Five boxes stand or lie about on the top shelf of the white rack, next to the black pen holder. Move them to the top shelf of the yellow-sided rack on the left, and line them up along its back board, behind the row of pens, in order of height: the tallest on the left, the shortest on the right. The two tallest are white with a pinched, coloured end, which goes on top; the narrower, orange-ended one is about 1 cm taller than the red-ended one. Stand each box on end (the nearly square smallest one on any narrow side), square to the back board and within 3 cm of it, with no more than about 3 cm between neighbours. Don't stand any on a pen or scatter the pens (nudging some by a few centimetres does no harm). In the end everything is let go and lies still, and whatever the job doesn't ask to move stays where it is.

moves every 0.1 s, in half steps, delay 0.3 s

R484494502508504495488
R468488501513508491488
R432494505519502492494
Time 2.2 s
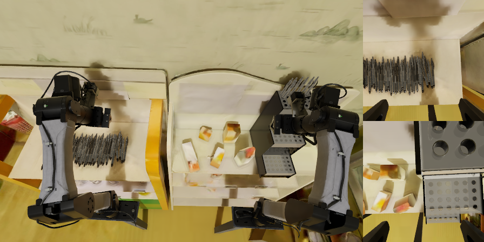C558 R601657339500589545600503495092 L423655345501588548600501495092

R408494507526496495500
R389520515524490502500
R382542524521490506500
R378566530515490509500
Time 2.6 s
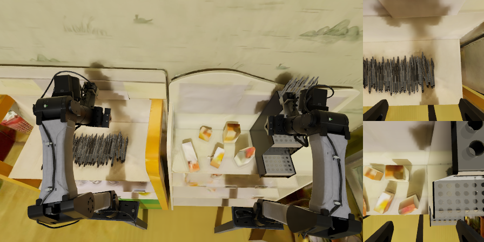C558 R593659340500588548600500499081 L423655345501588548600501495092

R379574532513492509500
R380570530515496509500
R378566528517498508500
R378570522517502508500
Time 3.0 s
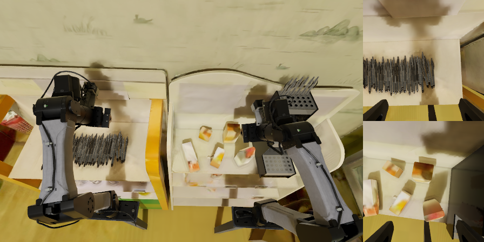C558 R571670340492586550599502513081 L423655345501588548600501495092

R375576519515504507500
R376578506515506507500
R375578501515506509500
R385576496515506509500
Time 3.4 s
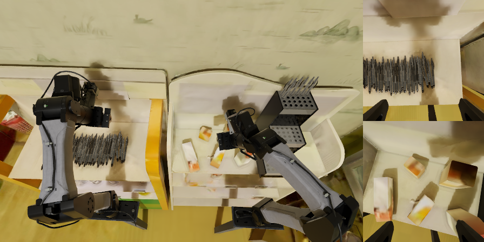C558 R552682340486585551598503522081 L423655345501588548600501495092

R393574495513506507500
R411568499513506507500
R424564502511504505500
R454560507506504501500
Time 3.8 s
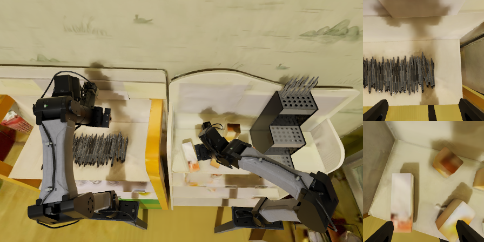C558 R529700336483585551596502528081 L423655345501588548600501495092

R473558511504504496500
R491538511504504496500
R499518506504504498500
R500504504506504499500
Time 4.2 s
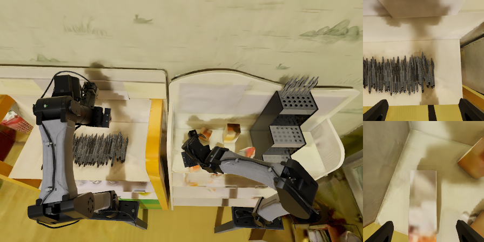C558 R517712335482584551596502530081 L423655345501588548600501495092

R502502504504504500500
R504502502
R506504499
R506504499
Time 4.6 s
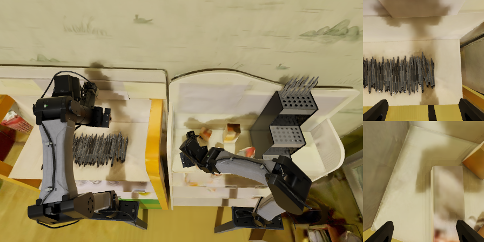C558 R516715336483584551596502529081 L423655345501588548600501495092

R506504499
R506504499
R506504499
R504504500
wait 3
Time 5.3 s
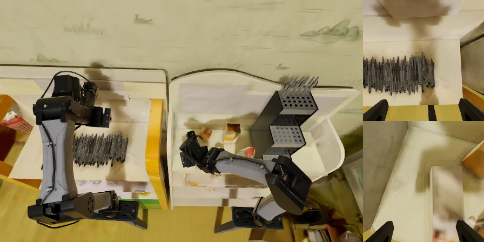C558 R517715336483584551596502528081 L423655345501588548600501495092

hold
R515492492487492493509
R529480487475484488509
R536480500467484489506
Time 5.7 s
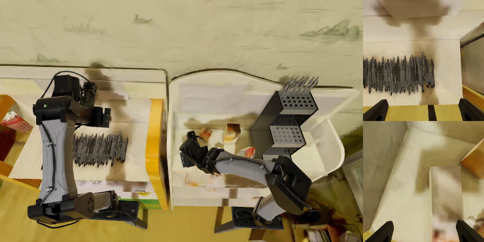C558 R517715336484584552596501528081 L423655345501588548600501495092

R536474520467488493500
R527484533474494497500
R522502534478496496500
R512512515481494496500
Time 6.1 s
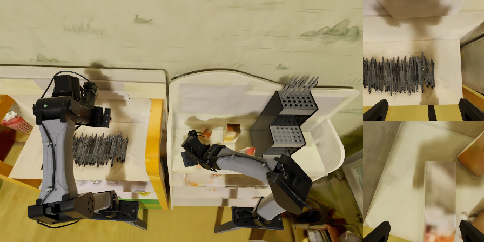C558 R520714337486588545596500530090 L423655345501588548600501495092

R506506501484492498500
R499494494488492499500
R496490496492492501500
R498490498492494501500
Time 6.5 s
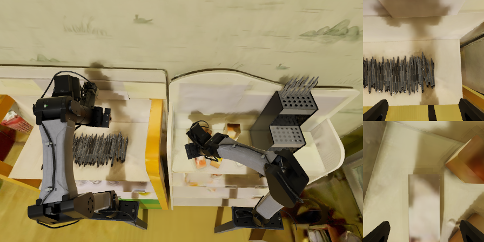C558 R524715342489591539596500528090 L423655345501588548600501495092

R498492498492494501500
R498492498492494501500
R498492498492494503500
R498492498492494503500
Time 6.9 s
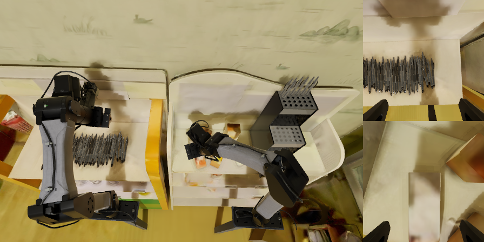C558 R524715342489592538596500529090 L423655345501588548600501495092

R498492498494496503500
R498492500494496503500
R498492500494496501500
R498492500494496501500
R498492500494496501500
R498492500494496501500
R498492500494496501500
R500494500494496503500
R502496498494496501500
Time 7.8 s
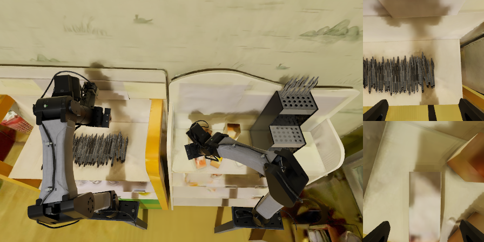C558 R524715342489592537596500529090 L423655345501588548600501495092

R502500496
hold
hold
hold
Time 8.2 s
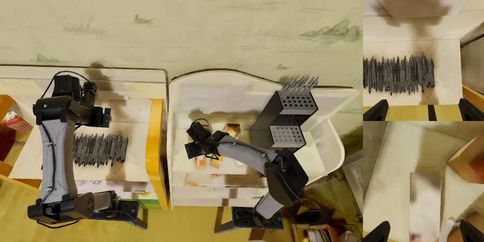C558 R524714342488593535595501530090 L423655345501588548600501495092

hold
hold
hold
hold
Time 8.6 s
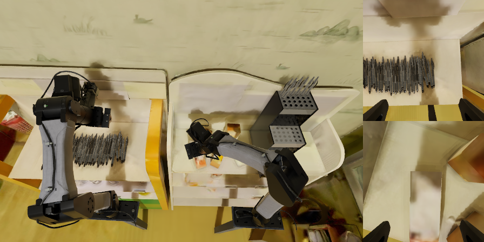C558 R524714342488593535595501531090 L423655345501588548600501495092

hold
R503520510504506500500
R506540518506512499500
R505556526506514501500 L513492511512508499500
R505564530506514501500 L524484522524518498500
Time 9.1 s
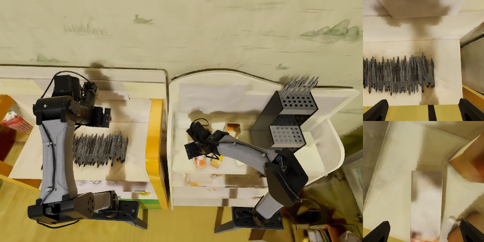C558 R524714342488593534595501531090 L423655345501588548600501495092

R505560530508512501500 L535476525536524498495
R503552528508510501500 L543460524546530497495
R502538522508508501500 L548450519552532499500
R504528520508508501500 L550444521556534498500
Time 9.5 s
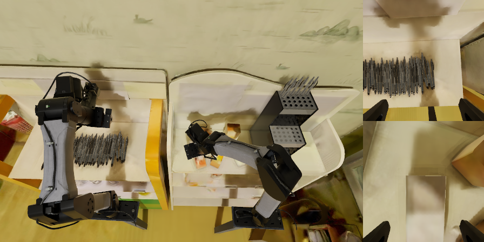C558 R524721344489594533596501529090 L424656347503587550600501493091

R505518514508508501460 L554446519558536498500
R509514509508506501460 L556444516558538498500
R511514505506506499460 L556444514560540498500
R512514503504506498460 L556440512560540500500
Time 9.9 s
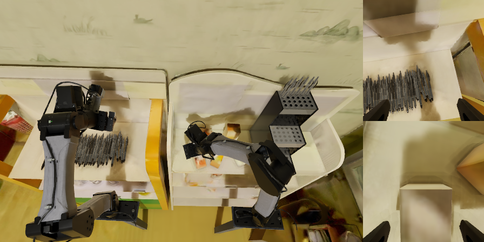C558 R523726346489593534596501528090 L428654347509578562598503483088

R512514503504506498460 L557440508562542500500
R512514503504506498460 L559436506564542500500
R512514503504506498460 L561434502564542500500
R512514503504506498460 L560432498566544499500
